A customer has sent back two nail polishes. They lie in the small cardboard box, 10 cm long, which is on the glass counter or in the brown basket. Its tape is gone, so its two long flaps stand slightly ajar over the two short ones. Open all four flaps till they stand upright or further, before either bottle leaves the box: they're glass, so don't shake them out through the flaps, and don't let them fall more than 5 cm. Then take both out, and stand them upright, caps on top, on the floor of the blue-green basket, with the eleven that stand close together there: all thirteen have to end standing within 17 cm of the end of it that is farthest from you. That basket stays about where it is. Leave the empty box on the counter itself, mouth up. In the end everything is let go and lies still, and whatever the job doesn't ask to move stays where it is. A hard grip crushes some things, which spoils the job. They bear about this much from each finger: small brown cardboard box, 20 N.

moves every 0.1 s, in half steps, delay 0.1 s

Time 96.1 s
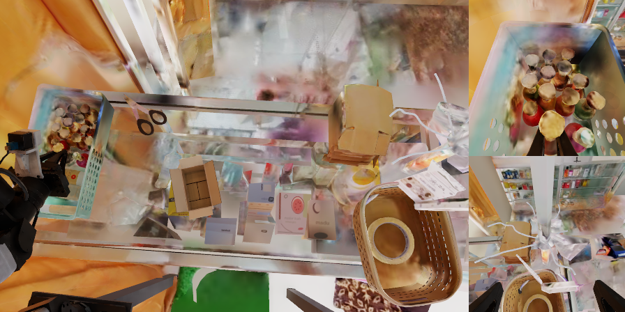C574 R593608268511553584599498488095 L406670303508555583600498492014

L499504508506502501500
L499500508506502501500
L501502506506502501500
L502508504
L504512504
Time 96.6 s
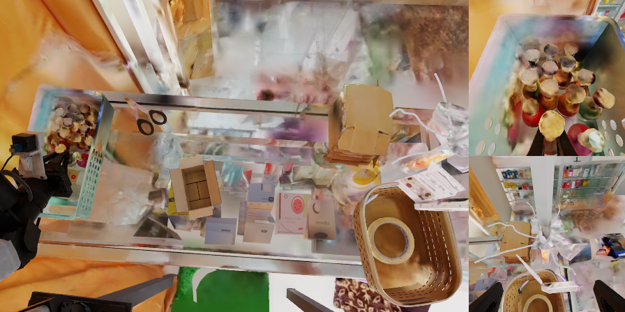C574 R593608268511553584599498488095 L406673303507554584600499492014

L504508502
L504508500
L506508495
L506508495
L506508495
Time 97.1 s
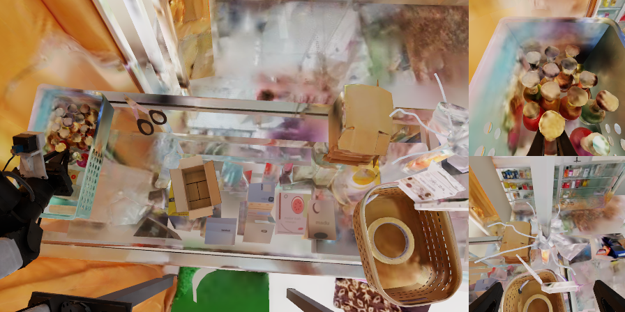C574 R593608268511553584599498488095 L406673304507552585600500492014

L506508495
L506508495
L506508495
L506508495
L506508495
L506508495
L506508495
L504508496
L506510495
L505510493
L505512493
L503514492
L503512494496498498514
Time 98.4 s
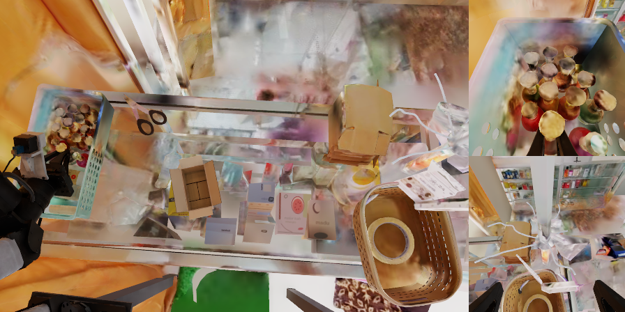C574 R593608268511553584599498488095 L406673304508551586600500491014

L501512494494498499513
L500506496496498500508
hold
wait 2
L495490494
L497480488
